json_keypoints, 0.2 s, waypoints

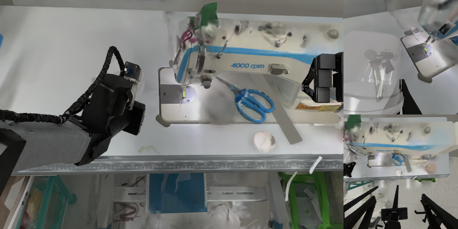R 277 -300 320, 46 -1 -89, -1 -100 0, 93. L 408 21 56, 70 -33 -63, -40 -92 4, 4. Camera 5 2 691, 51 -10 -86, -4 -100 9
{"right": {"points": [221.5, -299.0, 426.2, 277.9, -243.3, 319.8, 276.6, -356.5, 320.0]}, "left": {"points": [324.2, 60.9, 131.1, 403.6, 9.9, 56.1, 413.2, 32.1, 55.0]}}

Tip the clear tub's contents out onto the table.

{"left": {"points": [331.1, 53.5, 135.2, 426.4, -1.9, 86.7, 434.4, 16.4, 85.6]}}
